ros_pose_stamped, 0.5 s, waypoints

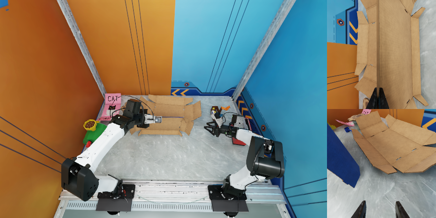R 365 -242 119, 49 77 -40, 79 -59 -16, 38. L 348 123 237, 58 -47 -66, -74 1 -67, 3. Camera -123 40 882, 64 1 -77, 1 -100 0
right_pose: {position: {x: 0.3654, y: -0.2422, z: 0.1188}, orientation: {x: -0.767, y: -0.334, z: -0.455, w: 0.304}}
right_gripper: {position: 0.0380}
left_pose: {position: {x: 0.3478, y: 0.1231, z: 0.2373}, orientation: {x: -0.575, y: 0.707, z: -0.402, w: 0.086}}
left_gripper: {position: 0.0025}

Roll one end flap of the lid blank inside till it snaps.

right_pose: {position: {x: 0.3685, y: -0.2430, z: 0.1288}, orientation: {x: -0.760, y: -0.339, z: -0.466, w: 0.301}}
right_gripper: {position: 0.0391}
left_pose: {position: {x: 0.3496, y: 0.1202, z: 0.2488}, orientation: {x: -0.567, y: 0.704, z: -0.419, w: 0.086}}
left_gripper: {position: 0.0000}
